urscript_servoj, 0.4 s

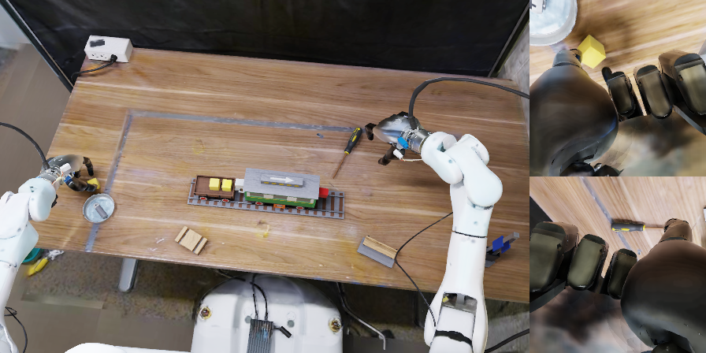R joints -36 -26 8 -99 -55 39 62, 597 -246 179, 3 20 -98, -94 -34 -9, 58, tips 30 -124 247, 32 -196 248, 32 -137 144, 51 -142 133, 63 -144 118. L joints 69 64 -2 -84 23 -1 -22, 508 547 31, 3 -14 -99, 86 51 -4, 33, tips -43 144 235, -43 186 235, -17 148 143, 1 156 132, 19 161 122. Camera 32 1 1135, 43 4 -90, 9 -100 0
servoj([-0.6303, -0.4514, 0.1335, -1.7207, -0.9588, 0.6885, 1.0774]) # right
rq_move(97) # right
set_thumb([0.030, -0.124, 0.247]) # right
set_index([0.032, -0.196, 0.248]) # right
set_middle([0.032, -0.137, 0.144]) # right
set_ring([0.051, -0.142, 0.133]) # right
set_little([0.063, -0.144, 0.118]) # right
servoj([1.2105, 1.1224, -0.0270, -1.4639, 0.3980, -0.0216, -0.3852]) # left
rq_move(165) # left
set_thumb([-0.043, 0.144, 0.235]) # left
set_index([-0.043, 0.186, 0.235]) # left
set_middle([-0.017, 0.148, 0.143]) # left
set_ring([0.001, 0.156, 0.132]) # left
set_little([0.019, 0.161, 0.122]) # left

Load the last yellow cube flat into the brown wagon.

rq_move(93) # right
set_thumb([0.030, -0.125, 0.247]) # right
set_index([0.032, -0.195, 0.248]) # right
servoj([1.1957, 1.1115, -0.0042, -1.4290, 0.4077, -0.0438, -0.3662]) # left
rq_move(158) # left
set_thumb([-0.043, 0.145, 0.235]) # left
set_index([-0.042, 0.186, 0.235]) # left
